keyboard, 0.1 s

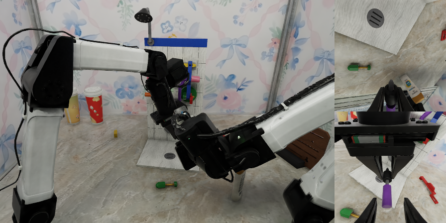R 60 318 515, -22 29 93, 88 -34 32, 39. L 33 325 578, 34 94 6, 87 -34 35, 18. Camera 484, 0 40 92, 100 -1 0

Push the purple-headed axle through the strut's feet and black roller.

R> a1 f1 w3 L> x14
